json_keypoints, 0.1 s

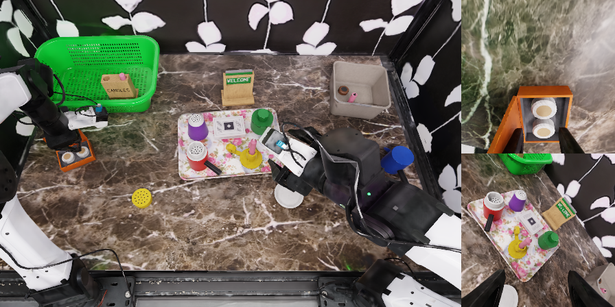R 262 -114 220, 71 44 -55, 69 -56 45, 65. L 363 406 59, 1 2 -100, -89 -45 -2, 36. Camera -3 -2 719, 45 -1 -89, 0 -100 1
{"right": {"points": [176.1, -166.8, 285.5, 232.0, -90.6, 200.2, 291.1, -138.3, 238.9]}, "left": {"points": [361.0, 403.6, 178.8, 337.7, 393.0, 58.3, 387.3, 418.4, 59.4]}}

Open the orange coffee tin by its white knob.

{"right": {"points": [176.1, -166.8, 285.5, 231.6, -90.4, 199.8, 291.4, -138.6, 238.9]}, "left": {"points": [368.0, 409.1, 176.0, 342.1, 396.5, 56.1, 392.7, 421.7, 55.8]}}
